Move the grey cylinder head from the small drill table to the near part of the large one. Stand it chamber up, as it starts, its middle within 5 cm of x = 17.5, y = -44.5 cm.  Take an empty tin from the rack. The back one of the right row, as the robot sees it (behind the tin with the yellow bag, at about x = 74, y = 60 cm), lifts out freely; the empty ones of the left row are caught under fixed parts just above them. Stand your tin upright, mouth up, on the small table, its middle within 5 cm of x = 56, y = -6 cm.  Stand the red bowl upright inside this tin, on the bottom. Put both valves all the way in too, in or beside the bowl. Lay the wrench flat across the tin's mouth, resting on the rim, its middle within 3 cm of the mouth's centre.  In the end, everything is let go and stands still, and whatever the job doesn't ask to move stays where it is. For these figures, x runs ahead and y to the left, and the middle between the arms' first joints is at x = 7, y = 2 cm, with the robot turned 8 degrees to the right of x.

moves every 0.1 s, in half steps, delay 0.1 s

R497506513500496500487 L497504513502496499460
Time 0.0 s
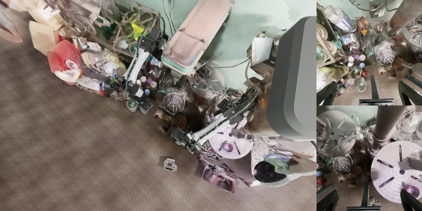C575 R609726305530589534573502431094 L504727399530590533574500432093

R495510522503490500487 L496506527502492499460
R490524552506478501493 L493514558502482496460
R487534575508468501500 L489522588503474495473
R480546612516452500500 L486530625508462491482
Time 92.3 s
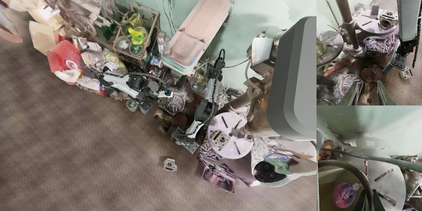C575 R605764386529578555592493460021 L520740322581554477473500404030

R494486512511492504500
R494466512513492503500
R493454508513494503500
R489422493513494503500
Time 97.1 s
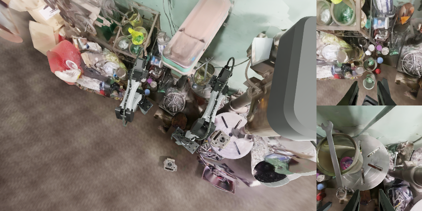C575 R602742359529580553588500452030 L468761389496582557594522475030

L477510678522516480500
L481504680525520477500
L481492683528520477500
L478478688534516478500
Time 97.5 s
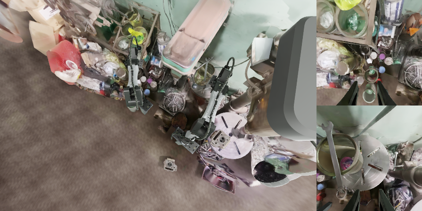C575 R602742359529580553588501452030 L460769413502583556597512478030

L476470679535514479500
L479478664530512480500
L482484636525510483500
L485488618520508484500
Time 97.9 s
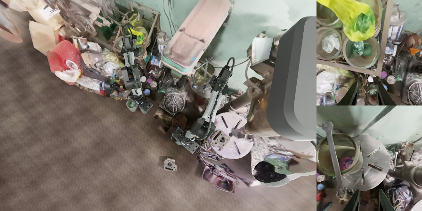C575 R602742359529580553588501452030 L454770439512576564597505477030

L489490591516506485500
L492492576513506487500
L498494551510504490500
L501496536505504491500
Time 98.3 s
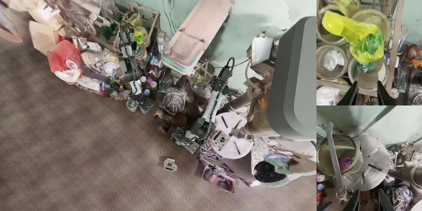C575 R602742359529580553588501452030 L451770453517571569597502475030

L504496520502504493500
L503496513502502493500
L503500507
L504502505
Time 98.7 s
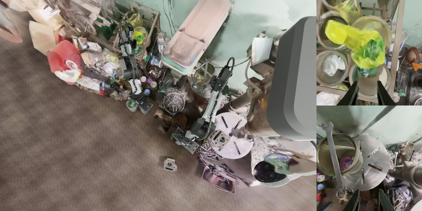C575 R602742359529580553588501452030 L451769456518569570597501474030

L504504505
L504504505
L504504505
L504504505
L504504505
L504504505
L501504504
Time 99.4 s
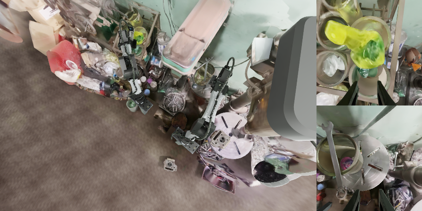C575 R602742359529580553588501452030 L451769456519569570597500474030

L501502504
hold
L501496504
L500496503
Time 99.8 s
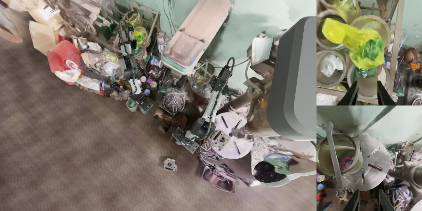C575 R602742359529580553588501452030 L452770456520569570597498474030

L496486511499502506528
L490476519497502513528
L478454536493504526515
L469444541486506537500
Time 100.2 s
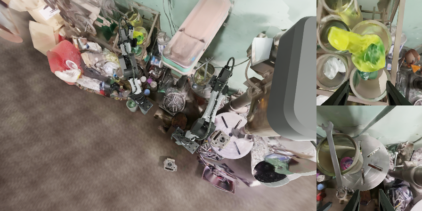C575 R602742359529580553588501452030 L450766459519568571597501474057

L467456548481510544500
L468480544474512547500
L478522533468514544500
L485548525465514539500
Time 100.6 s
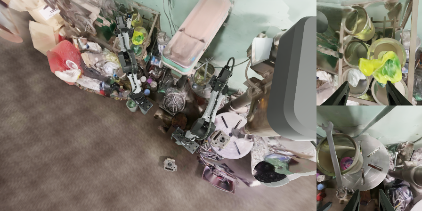C575 R602742359529580553588501452030 L444753472508570571594519471057

L490560513468510531500
L493556508475508523500
L500550503481506515500
L501542507488504510500
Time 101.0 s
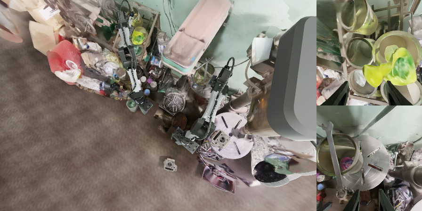C575 R602742359529580553588501452030 L442760478502578563589527464057

L501534507491502508500
L503528507492502506500
L505518503495502507500
L506510501497502505500
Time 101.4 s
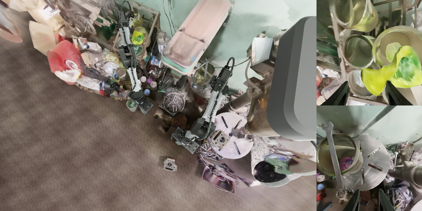C575 R602742359529580553588501452030 L441764479501580560589527463057

L506508498497502505500
L503508497497502505500
L503508497497502505500
L503508497497502505500
L503508497497502505500
L503508497497502505500
L506508498
L506508498
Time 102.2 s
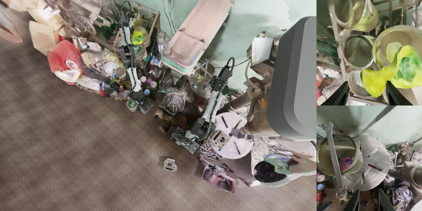C575 R602742359529580553588501452030 L442764479500580560588528463057

L503506497
L500506497
L499506496
L499506496
L499506496
L500508497497502497500
L500508497501504494500
L503510500503510485500
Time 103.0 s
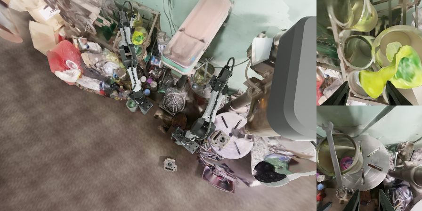C575 R602742359529580553588501452030 L442764480499580560588529462057

L509514505507516477500
L509518505510520468500
L508522507511524463500
L512522506509524464500
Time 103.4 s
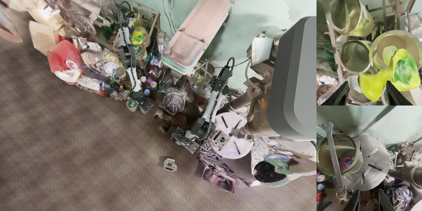C575 R602742359529580553588501452030 L443765480510577563588523458057

L518516506511524466500
L521510504510522471500
L521504504510518477500
L514506501506514482500
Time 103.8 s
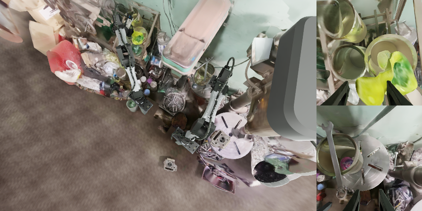C575 R602742359529580553588501452030 L444767482526572564586513451057

L509508498504510486500
L505510496502506490500
L502508496501504492500
L502508496499502493500
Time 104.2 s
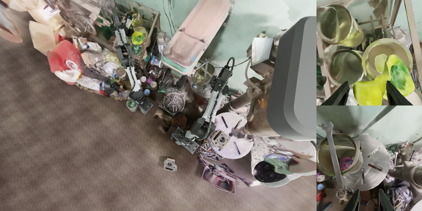C575 R602742359529580553588501452030 L445766482532569565585511448057

L501508494499502493500
L501508494499502496500
L501508494499502496500
L501510494498502494500
L501510494498502494500
L501510494498502494500
L501510494498502494500
L501510494
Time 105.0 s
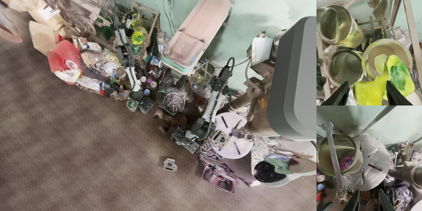C575 R602742359529580553588501452030 L445766482532568565584510448057

L501508494
L499508496
L499508496
L496506495
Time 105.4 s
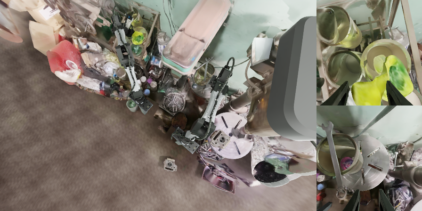C575 R602742359529580553588501452030 L445767482534568565584509446057

L496506495
L496506495
L497506497499498498495
L497506497499498498495
L497506497499498498494
L497502497500498500494
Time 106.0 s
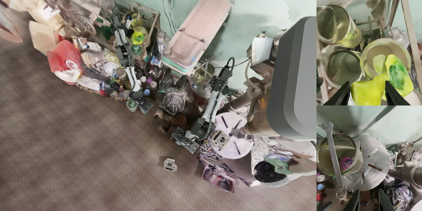C575 R602742359529580553588501452030 L445767482534568565584508446053

L499500498500500500494
L499500498500500500494
L500496500500500500494
L500496500500500500494
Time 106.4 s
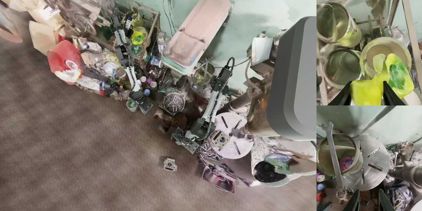C575 R602742359529580553588501452030 L445768482534568565584508447045

L500496500500500500494
L500496500500500500494
L500496500500500500494
L500496500500500500494
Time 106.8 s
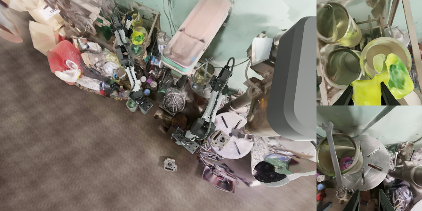C575 R602742359529580553588501452030 L445768482534568565584508447036

L500496500500500500494
L500496500500500500494
L500496500500500500494
L500496500500500500494
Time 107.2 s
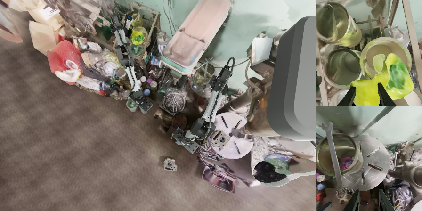C575 R602742359529580553588501452030 L445768482534568565584508447028

L500496500500500500494
L498494501500500500494
L500494503500500500494
L500496503501500502494
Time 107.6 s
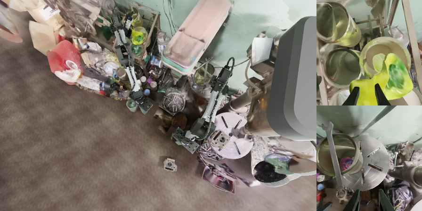C575 R602742359529580553588501452030 L445768481535568564584508446020

L498500501500498500494
L498502501500498500494
L498502501500498500495
L498502501501498502495
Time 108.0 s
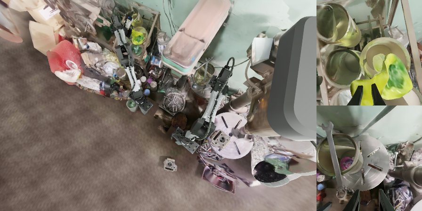C575 R602742359529580553588501452030 L445767481535568564584508446011

L498502501500498500495
L498502501500498500495
hold
hold
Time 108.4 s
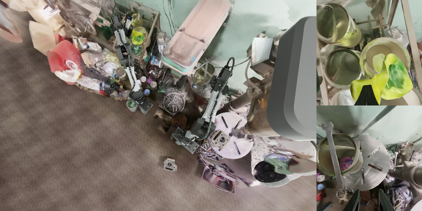C575 R602742359529580553588501452030 L445767481535568564584508446000

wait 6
L496492495500500500540
L493484488500500500540
L490464469502498499540
L485444450502496499521
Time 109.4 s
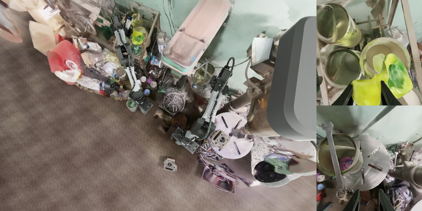C575 R602742359529580553588501452030 L445768481535569564584508446043

L497432420499484496514
L514416403501476492500
L530418404501472492500
L530426419505472493500
